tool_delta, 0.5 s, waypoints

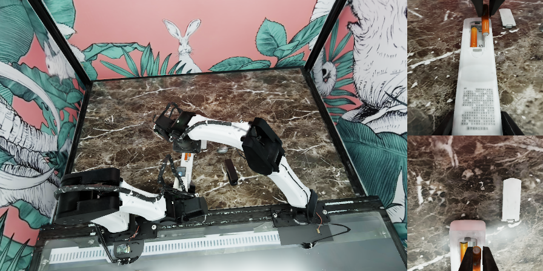R -69 800 435, 5 95 29, 100 -3 -7, 9. L -90 840 299, 6 59 80, 100 1 -8, 48. Camera 853, -1 85 52, 100 2 0

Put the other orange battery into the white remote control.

R502494499501502500491 L500500500500500500456
